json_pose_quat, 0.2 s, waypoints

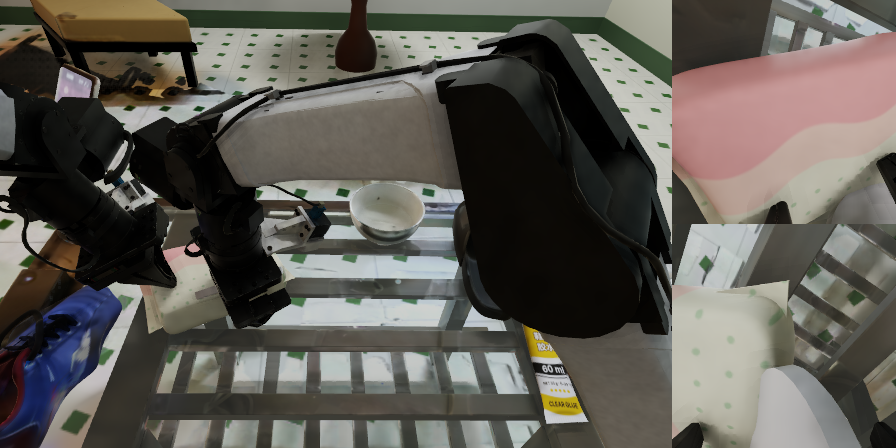R 295 90 57, 19 6 -98, -85 -49 -20, 95. L 307 185 63, 9 -38 -92, 24 -89 39, 0. Camera -34 -2 480, 72 -5 -69, -4 -100 3
{"right": {"position": [0.295, 0.090, 0.057], "rotation": [0.075, -0.859, 0.502, -0.069], "gripper": 0.095}, "left": {"position": [0.307, 0.185, 0.063], "rotation": [0.200, 0.971, 0.126, 0.019], "gripper": 0.000}}

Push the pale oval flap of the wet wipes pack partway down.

{"right": {"position": [0.297, 0.090, 0.031], "rotation": [0.050, -0.857, 0.511, -0.047]}, "left": {"position": [0.283, 0.198, 0.043], "rotation": [0.167, 0.976, 0.135, -0.023]}}
